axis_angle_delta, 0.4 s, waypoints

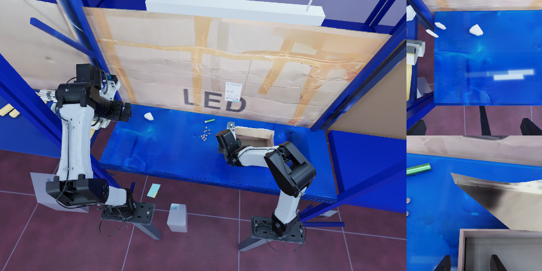R 375 -92 51, 76 0 -65, 3 -100 4, 40. L 277 352 319, 46 0 -89, -3 -100 -1, 95. Camera -176 0 938, 54 4 -84, 11 -99 3

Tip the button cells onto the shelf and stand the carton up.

right position: -2.4 0.7 8.8; rotation: 0.74 -0.65 0.16 2.9; gripper: 9.4
